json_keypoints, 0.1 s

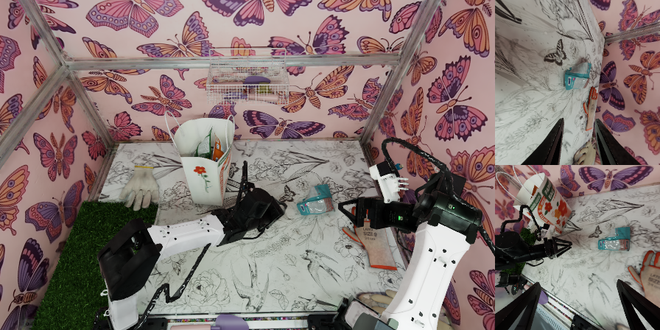R 223 -303 315, 59 52 -62, 30 -85 -42, 94. L 314 -139 138, 52 -65 -55, 15 -56 81, 40. Camera -112 -30 898, 63 -1 -78, -2 -100 0
{"right": {"points": [151.4, -365.3, 388.6, 205.3, -254.7, 338.6, 239.8, -351.8, 290.4]}, "left": {"points": [252.4, -60.6, 204.5, 318.9, -156.0, 162.3, 309.6, -122.3, 113.8]}}

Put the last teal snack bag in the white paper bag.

{"right": {"points": [151.5, -365.4, 388.5, 205.2, -254.7, 338.6, 240.0, -351.7, 290.4]}, "left": {"points": [260.0, -81.3, 182.2, 330.4, -177.2, 148.0, 319.0, -148.1, 96.3]}}
